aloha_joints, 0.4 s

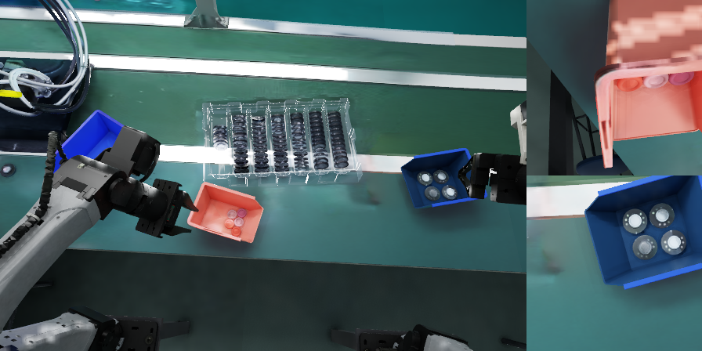R joints -14 78 97 -84 -6 -10, 276 -361 294, 43 0 -90, -4 -100 -1, 93. L joints -19 81 60 -60 29 -95, 226 146 129, -2 -51 -86, 96 -25 13, 39. Camera 55 -9 803, 38 2 -93, 5 -100 0
[-0.324, 1.419, 1.052, -1.039, 0.510, -1.651, 0.42, -0.236, 1.365, 1.696, -1.466, -0.096, -0.180, 1.00]

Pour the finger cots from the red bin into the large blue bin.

[-0.462, 1.485, 0.886, -0.696, 0.471, -1.814, 0.42, -0.236, 1.365, 1.696, -1.466, -0.096, -0.180, 1.00]
